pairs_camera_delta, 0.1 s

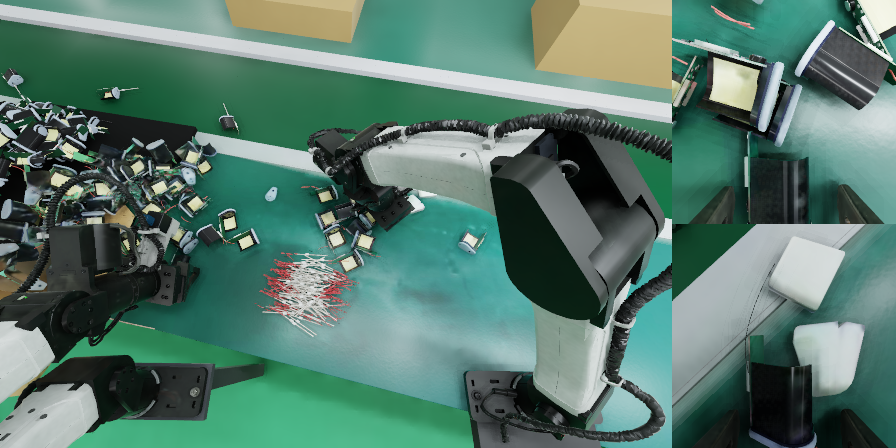R 116 -39 612, 42 13 90, 55 75 -36, 60. L -301 88 558, 10 -6 99, 98 16 -9, 61. Camera 557, -1 -41 -91

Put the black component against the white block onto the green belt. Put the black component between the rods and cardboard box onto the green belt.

R: position x=-1 y=+0 z=+1 rotation rx=+0.1 ry=-0.5 rz=-0.2 grip=-5 | L: position x=-1 y=+0 z=+1 rotation rx=-0.3 ry=-0.3 rz=-0.3 grip=-5
